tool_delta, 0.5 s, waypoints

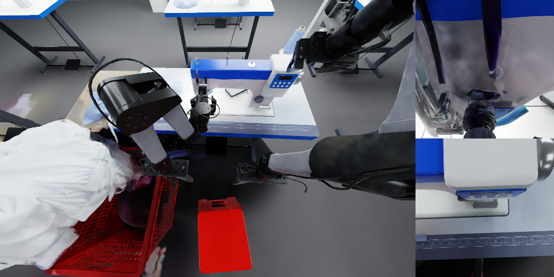R 291 243 338, 5 89 46, 100 0 -10, 92. L -29 443 421, 6 12 99, 100 1 -6, 69. Camera 561, -3 91 41, 100 3 0

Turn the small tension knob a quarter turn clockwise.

R500500500 L502501500499501499478
